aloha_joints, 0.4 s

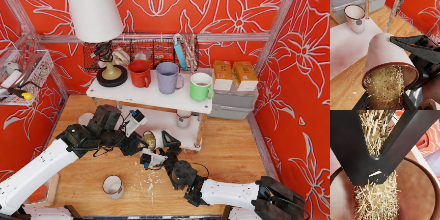R joints 62 73 27 51 39 -64, 262 -34 245, 92 40 6, 14 -46 87, 73. L joints -41 75 77 -47 21 1, 235 28 270, 26 -71 -66, -80 -54 26, 40. Camera -126 -55 882, 64 0 -76, -1 -100 -1
[-0.710, 1.314, 1.347, -0.825, 0.370, 0.010, 0.42, 1.079, 1.282, 0.472, 0.885, 0.673, -1.109, 0.78]

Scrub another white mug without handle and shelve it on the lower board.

[-0.713, 1.321, 1.369, -0.845, 0.327, 0.026, 0.32, 1.079, 1.282, 0.473, 0.876, 0.670, -1.109, 0.66]
